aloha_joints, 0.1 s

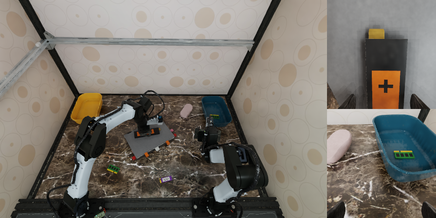R joints 3 90 23 40 14 1, 385 -328 83, 88 -20 -44, -18 -98 9, 93. L joints -33 128 105 -56 11 45, 390 20 61, 6 -26 -96, -98 -20 -1, 63. Camera -129 -50 875, 65 -2 -76, -1 -100 2
[-0.569, 2.242, 1.841, -0.970, 0.189, 0.784, 0.68, 0.052, 1.568, 0.402, 0.705, 0.252, 0.014, 1.00]

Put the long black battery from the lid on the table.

[-0.571, 2.240, 1.813, -0.946, 0.188, 0.780, 0.67, 0.052, 1.568, 0.402, 0.705, 0.252, 0.014, 1.00]
